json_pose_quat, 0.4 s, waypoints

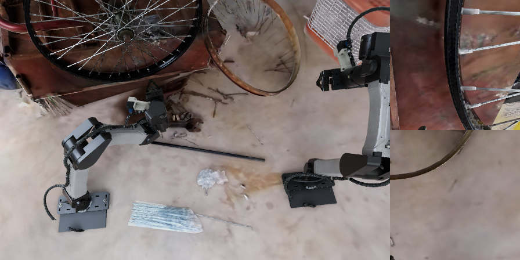R 266 -492 308, 46 0 -89, 2 -100 1, 93. L 408 138 177, 98 17 -2, 2 -4 100, 41. Camera -176 3 1029, 40 -2 -92, -10 -100 -2
{"right": {"position": [0.266, -0.492, 0.308], "rotation": [0.004, 0.971, 0.010, 0.237], "gripper": 0.093}, "left": {"position": [0.408, 0.138, 0.177], "rotation": [0.440, 0.469, 0.537, 0.546], "gripper": 0.041}}

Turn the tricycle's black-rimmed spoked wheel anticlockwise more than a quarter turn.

{"left": {"position": [0.383, 0.155, 0.178], "rotation": [0.431, 0.438, 0.562, 0.553], "gripper": 0.042}}
